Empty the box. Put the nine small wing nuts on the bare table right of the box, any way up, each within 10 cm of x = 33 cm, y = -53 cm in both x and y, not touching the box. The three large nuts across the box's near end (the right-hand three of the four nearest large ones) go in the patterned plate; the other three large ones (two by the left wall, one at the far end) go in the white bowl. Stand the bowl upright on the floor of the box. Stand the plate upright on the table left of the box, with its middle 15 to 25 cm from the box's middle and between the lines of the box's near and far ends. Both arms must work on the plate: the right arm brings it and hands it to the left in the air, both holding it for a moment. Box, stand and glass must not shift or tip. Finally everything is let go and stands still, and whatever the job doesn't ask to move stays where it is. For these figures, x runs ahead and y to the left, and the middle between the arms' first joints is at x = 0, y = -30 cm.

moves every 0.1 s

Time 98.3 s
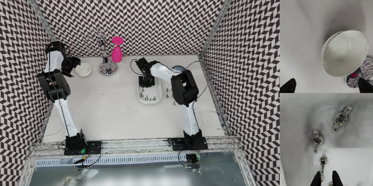C557 R511711396490598515599509506019 L392697424509595531540468586091

R493508504 L501510488492497495500
R494506504 L501508488493498496500
R494506504 L500507490494498497500
R495506503 L499507491494498498500
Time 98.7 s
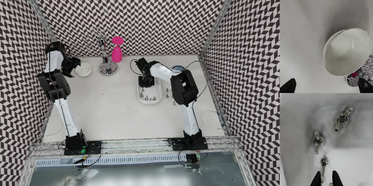C557 R511711397490598516599509506019 L392698423510595529539469587091

R495506504 L499507492495498498500
R496506503 L499506493496498498500
R497504502 L499505494497499498500
L500504496
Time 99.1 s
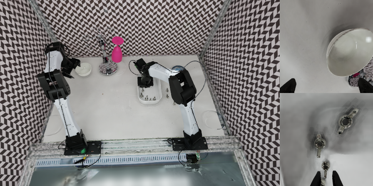C557 R510713397491598516599508507019 L391699422511596527537471588091

L500503498
hold
hold
hold
hold
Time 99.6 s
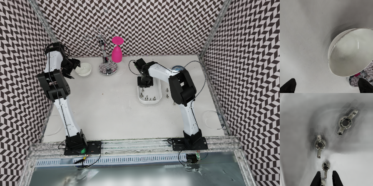C557 R510713398491598517599508507019 L392699422512596526536472589091

R499504500 L500510505500500501460
R498508500 L499517509500500501460
R498510500 L499522511500500501462
R498511499 L500520512500500501482
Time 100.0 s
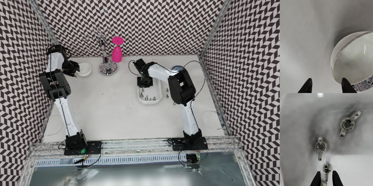C557 R509714398491598517599508507019 L391705422513596523536474590039

R499510498 L500510512502500501491
R500510498 L501504512503500502500
R501510497 L501501511504501502500
R502511497 L502503511503501502500
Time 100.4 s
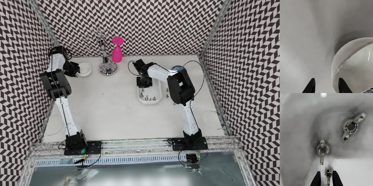C557 R508715399490598518599509507019 L391708424513596523536473590035

R502511496 L502506509
R503511495 L503508508
R503512495 L502506508
R503511494 L502504507
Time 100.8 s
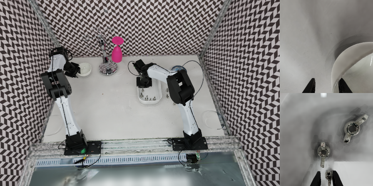C557 R507716399490598518599509507019 L391711425513596524536473590035

R504510494 L503502506
R504509493 L503501505
R504509494 L503501504
R504508494 L503501503
